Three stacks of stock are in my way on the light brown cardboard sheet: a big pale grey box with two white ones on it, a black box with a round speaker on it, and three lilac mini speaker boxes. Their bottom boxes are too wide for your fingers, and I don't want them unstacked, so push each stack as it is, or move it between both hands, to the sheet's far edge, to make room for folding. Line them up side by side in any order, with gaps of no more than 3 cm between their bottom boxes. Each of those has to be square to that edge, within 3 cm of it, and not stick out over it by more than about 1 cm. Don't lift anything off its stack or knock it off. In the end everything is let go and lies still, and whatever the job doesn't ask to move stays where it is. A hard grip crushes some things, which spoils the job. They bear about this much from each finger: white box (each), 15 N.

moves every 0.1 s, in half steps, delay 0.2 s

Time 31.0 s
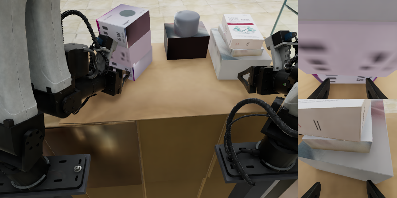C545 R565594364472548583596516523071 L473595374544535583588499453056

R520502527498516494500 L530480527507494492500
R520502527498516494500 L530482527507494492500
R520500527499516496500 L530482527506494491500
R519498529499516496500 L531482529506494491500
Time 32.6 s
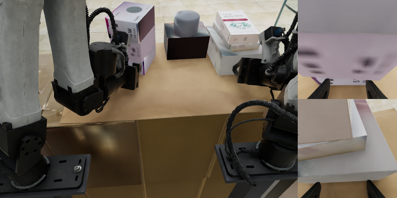C545 R565596373485550585598518506071 L481594379530532590595500468056

R518486497507504492500 L531492525501490494500
R518486497507504492500 L532494523501492494500
R514486499505502494500 L531494522501492494500
R508494501502502493500 L531494522501492494500
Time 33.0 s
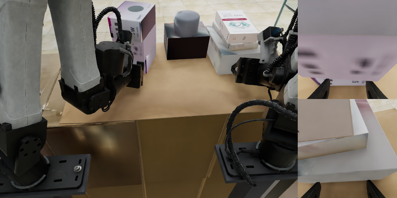C545 R565596374486549586598518506071 L483593380526531592596500473056

R508498501 L534494522501494494500
R508500501 L514502502499498498500
R508500501 L494510482494502502500
R508500501 L494510482494504502500
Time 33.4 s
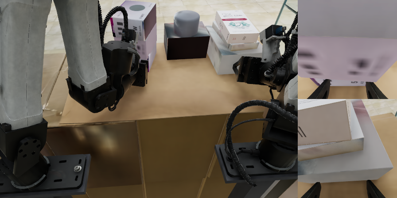C545 R565595374486548587598517506071 L485593381522530593597500477056

R508500501 L497508485496504501500
R508500501 L508496497
R508500501 L509492498
R506500501 L509492498
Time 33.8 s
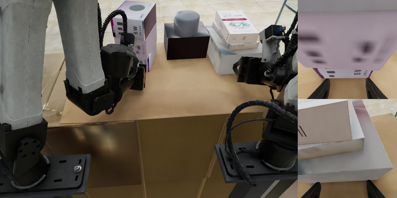C545 R565595374487548587599516506071 L483595379521533592597502477056

L509492498
L509492498
L509494498
L507494500
